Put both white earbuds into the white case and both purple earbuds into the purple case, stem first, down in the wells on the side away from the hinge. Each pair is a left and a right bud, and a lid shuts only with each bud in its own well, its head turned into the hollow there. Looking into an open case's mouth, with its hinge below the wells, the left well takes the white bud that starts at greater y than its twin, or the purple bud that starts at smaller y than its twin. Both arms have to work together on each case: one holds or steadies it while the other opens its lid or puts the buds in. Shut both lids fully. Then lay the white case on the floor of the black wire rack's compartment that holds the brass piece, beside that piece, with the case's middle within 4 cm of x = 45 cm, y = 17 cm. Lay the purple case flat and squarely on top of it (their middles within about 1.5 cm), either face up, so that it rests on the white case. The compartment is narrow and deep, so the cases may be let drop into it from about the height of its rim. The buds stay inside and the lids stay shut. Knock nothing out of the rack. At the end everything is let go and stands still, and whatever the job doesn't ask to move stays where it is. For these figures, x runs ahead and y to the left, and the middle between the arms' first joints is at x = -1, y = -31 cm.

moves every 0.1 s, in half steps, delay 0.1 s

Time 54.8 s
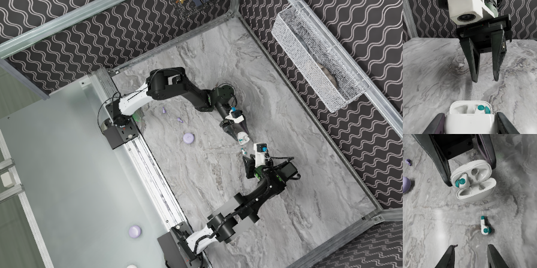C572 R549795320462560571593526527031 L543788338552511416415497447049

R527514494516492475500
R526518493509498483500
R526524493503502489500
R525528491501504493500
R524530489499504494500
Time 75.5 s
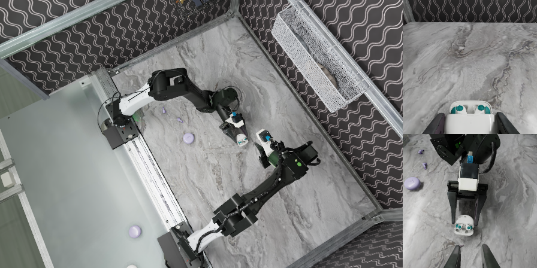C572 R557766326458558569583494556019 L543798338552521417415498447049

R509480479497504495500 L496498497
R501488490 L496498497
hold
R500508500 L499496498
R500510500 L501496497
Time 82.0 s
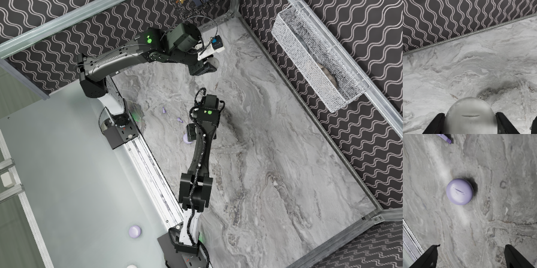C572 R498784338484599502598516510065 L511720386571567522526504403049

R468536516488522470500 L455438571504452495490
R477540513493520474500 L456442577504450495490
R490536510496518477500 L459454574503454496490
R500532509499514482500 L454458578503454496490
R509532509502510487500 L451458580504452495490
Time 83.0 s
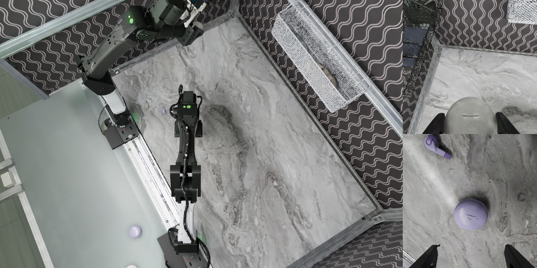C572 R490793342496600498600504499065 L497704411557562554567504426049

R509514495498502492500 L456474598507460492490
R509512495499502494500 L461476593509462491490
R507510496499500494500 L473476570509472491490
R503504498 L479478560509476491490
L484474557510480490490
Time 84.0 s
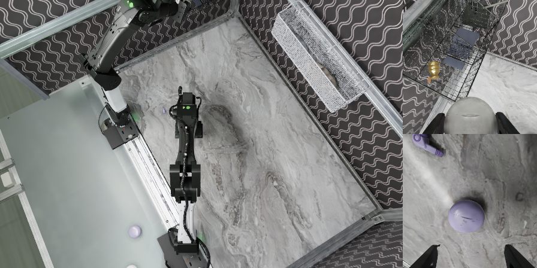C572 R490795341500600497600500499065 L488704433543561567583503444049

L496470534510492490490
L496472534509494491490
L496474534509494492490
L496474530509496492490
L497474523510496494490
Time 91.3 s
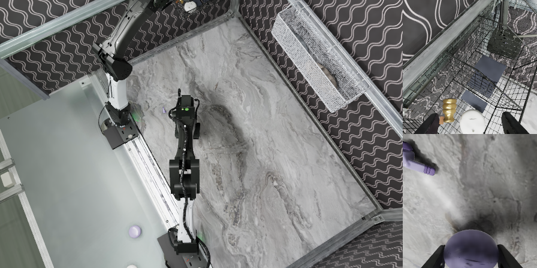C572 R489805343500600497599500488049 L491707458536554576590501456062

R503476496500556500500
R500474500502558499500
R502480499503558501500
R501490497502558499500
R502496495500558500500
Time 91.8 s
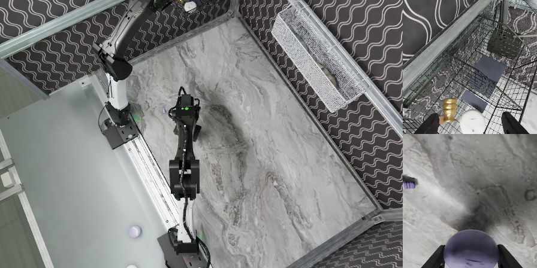C572 R489803343499600497590499456049 L491707458536554576590501456062

R500500496500558500500
R502508495500556500500
R502514495500554500500
R501524493500540500500
R501534493500524500500
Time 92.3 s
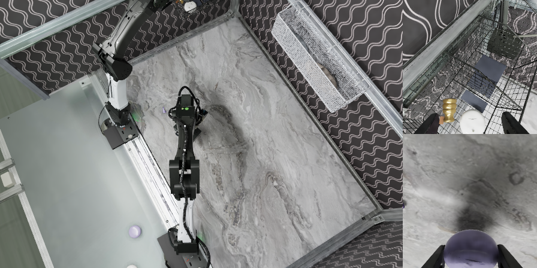C572 R488805343499600498571499430049 L491707458536554576590501456062

R501528493500512500500
R500518496500506500500
R501510497500504500519
R502508495500502500519
R501508493498502501511 L499484482
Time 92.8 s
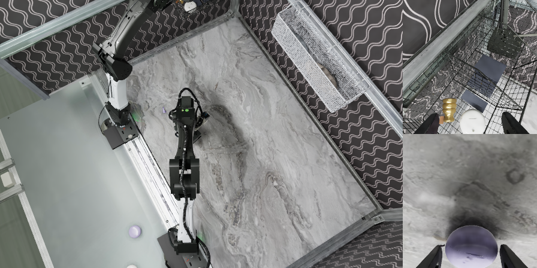C572 R488807343498600498567500426067 L491707458536554576590501456062

R501508493 L499472466
R501500493 L500464438
R502492495 L504458417
R500486496 L502466414502502499500
R500474496 L494472412499500498500
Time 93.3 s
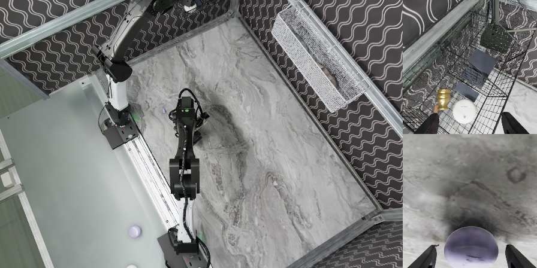C572 R488808342498600498567500426067 L494704447538555574589501454062

R499462498 L491486414497500499500
R500448500 L493500410496500500500
R500450504 L494504437
R506444499 L497508437496500500500
R513440490502502499500 L496512436496500500500
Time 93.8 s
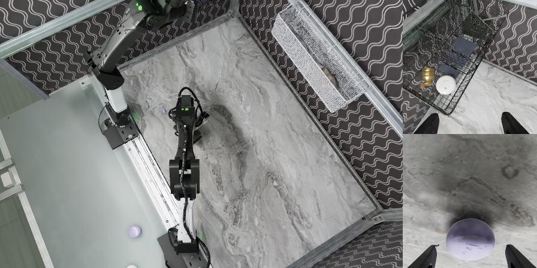C572 R488804342498600497567499426067 L495703431541556572587499451062

R516430488503504501500 L497520421495502503500
R515430494506504499500 L498508439
R526428490507514501500 L493512442497502499506
R536430482508522502500 L488522442496500500506
R543434474506528503500 L490532430495502503500
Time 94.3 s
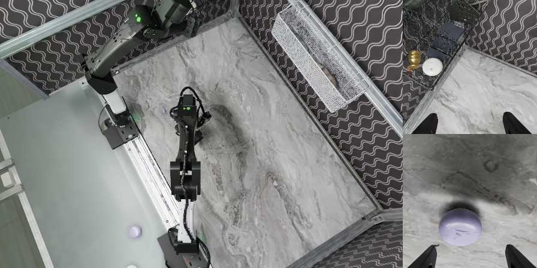C572 R490799340497600495563498422067 L495708417543561567585499447067

R534446474505524502500 L495516446
R530458472504524503500 L490522450498502501500
R527466471502526503500 L485534449498502501500
R531468469501530506500 L485544437498504501500
R526466481505524504500 L493522451
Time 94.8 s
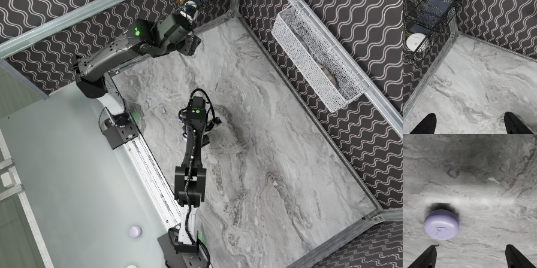C572 R497795334495600495549499413067 L493717403545565561581500441067

R529466482506526503495 L495518459502502495500
R525466479506526503495 L496526456502502495500
R528468477505530504495 L492542445502504499500
R523468485505524502500 L496526456
R526470485505526502491 L495526462504502495505
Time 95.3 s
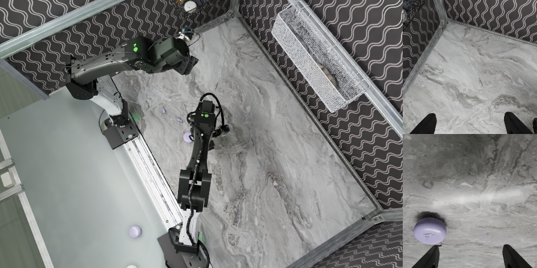C572 R503793330492600496533499406060 L492725391548567557577500436067

R526472481506526503491 L492532461504504495505
R529472479506530503493 L485546449505506497500
R526472485506524503500 L493528463504504495500
R525470488505526502491 L494528464503502494500
R523472485505526502491 L493534463505502493500
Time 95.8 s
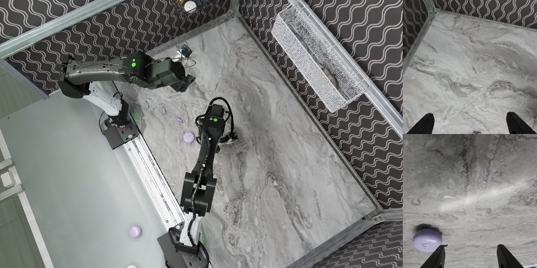C572 R508793327490599497518499402046 L489733382551567554573499431071

R529474479505530504493 L489550451505506497500
R524472482505524502500 L492534465505504497500
R528472484505526502491 L492532470506502494500
R525472484505526502491 L491538464507504492500
R529474479506530503493 L485552453508506493500
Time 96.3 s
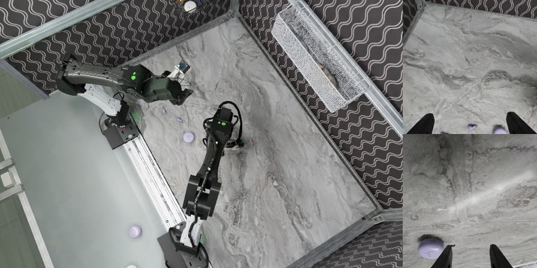C572 R512792324487599499501499400032 L486744372555566550567500426071

R525474484505524502500 L491534468506504494500
R528472484505524502491 L493534472508502493500
R528472484505526502491 L491538468509502491500
R532472480505530504494 L486554455509506492500
R527474483505524502500 L491536471508504493500
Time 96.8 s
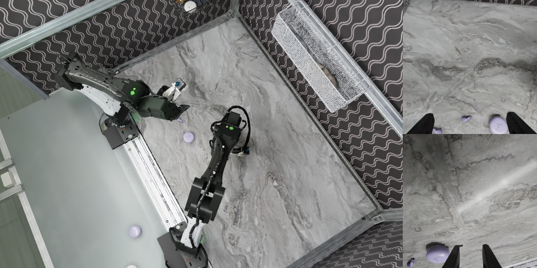C572 R518791321484599501484499401020 L483755361560565547560502420071

R530472481504524503491 L494534473507502492500
R531472478504526503495 L494538469508502489500
R538470474504530503493 L490556457509506491500
R530470476504524503500 L493542472508504493500
R530468476504518503494 L497542474509502491500
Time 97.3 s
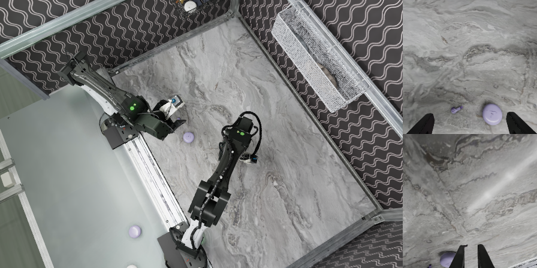C572 R526790318484599505466499406009 L480766352565563543554501416071

R528468477502516503495 L497548470508504489500
R534466474502516503495 L494564460510506490500
R528466480503512501500 L496548472509504492500
R525464488503506498500 L502544476509502491500
R519464494 L504546475508502489500
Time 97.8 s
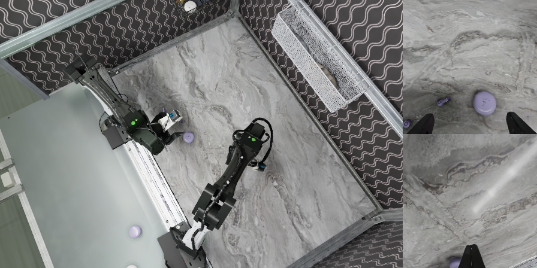C572 R532789314482598505457497410000 L479776345569560540550500413071

R519464494 L501556474510504490500
R515470494 L501544481509504491500
R509476492 L508532489506502490500
R504478495 L509526492506500490500
R501478497 L509530495508500493500
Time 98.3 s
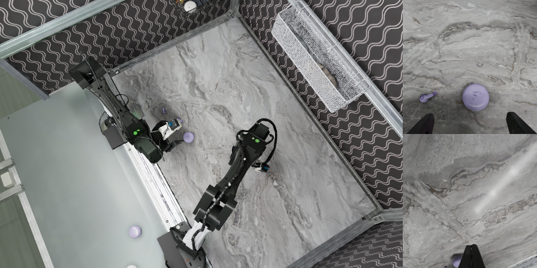C572 R533787313482598506457498410000 L479786340572558537546499411071

R502478499 L505528497510500494500
R503480498 L504522500509500495500
R502482499 L504512503509500495500
R501486497 L503510505510500497500
R501488497 L503512510511500499500
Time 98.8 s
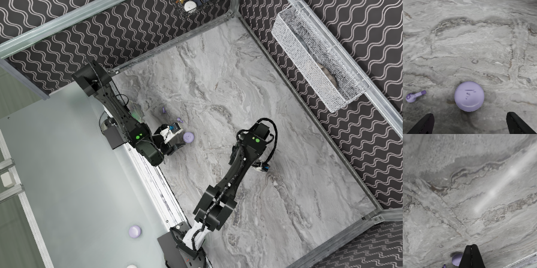C572 R533785313482598506458498409000 L481790339574557536546497411071

R502490499 L504518511513500499500
R503492501 L503522514514500501500
R503494501 L502518512514500501500
L501510513514500501500
L500504512513500502500
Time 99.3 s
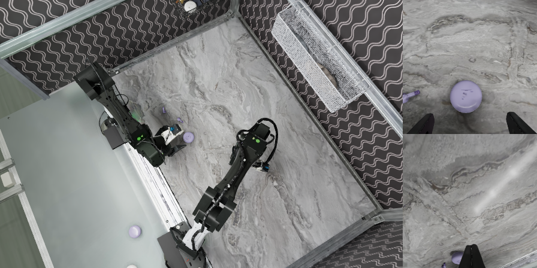C572 R534784313483598507458499409000 L481793338575556535545496411071

L499504514514500501500
L497504515514498501500
L497506515515498503500
L497504515513498502500
L497502511510500501500
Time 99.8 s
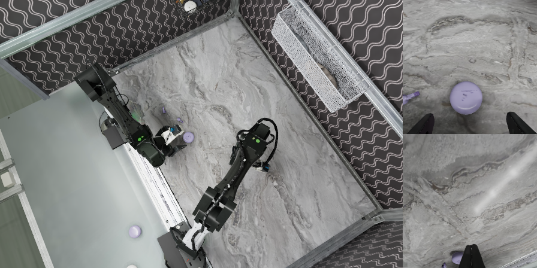C572 R534784313483598507458499409000 L481794339575555537545499411071

L498498508505500502500
L497500506
L497500504
hold
hold
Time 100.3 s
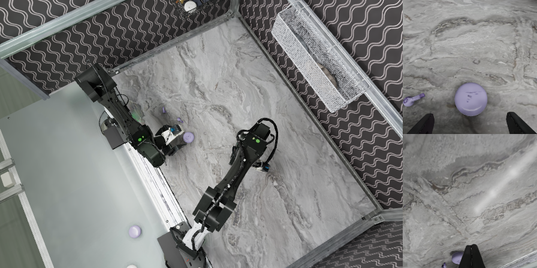C572 R534784313483598507458499409000 L481794340574555539545502411071

hold
hold
L508510502
L516522505500498500500
L524534505
L528540500497498499500
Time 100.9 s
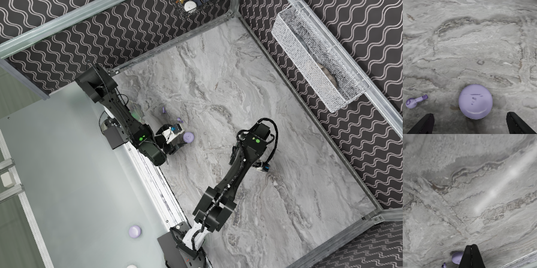C572 R534784313483598507458499409000 L482796342573555542547504412071

L524530493494500497500
L525524488491502496500
L523522487491504496500
L521524488492504498500
L518524487493504499500
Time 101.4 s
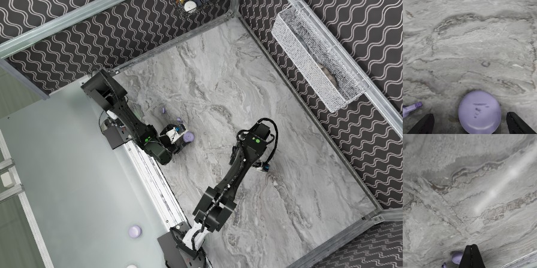C572 R534784313483598507458499409000 L485801344572553544549505413071

L516518484490504499500
L515518487490504499500
L515520487491504500500
L515524489491504500500
L513518486491504500500
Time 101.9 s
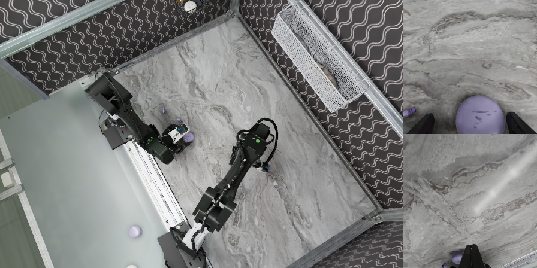C572 R534784313483598507458499409000 L487804345572553544549505413071

L509512483491506500500
L508508482491506500500
L506508483491504500500
L506510485492504502500
L504510486492504502500
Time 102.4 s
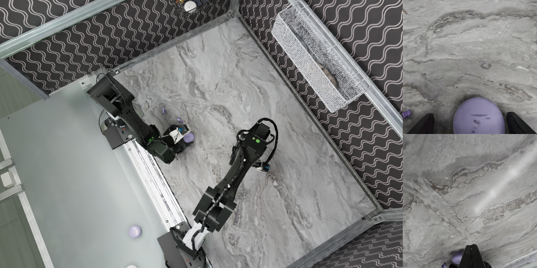C572 R534784313483598507458499409000 L488805345573553543549504413071

L505508488494504501500
L504504491
L502502495
hold
hold
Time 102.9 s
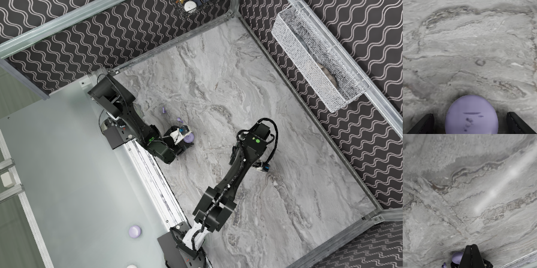C572 R534784313483598507458499409000 L489806343573555540547502412071

hold
R503500521 L500500500500500500460
R506500543 L500500500500500500460
R504498569504508495500 L500500500500500500460
R495512576503514494500 L500500500500500500460
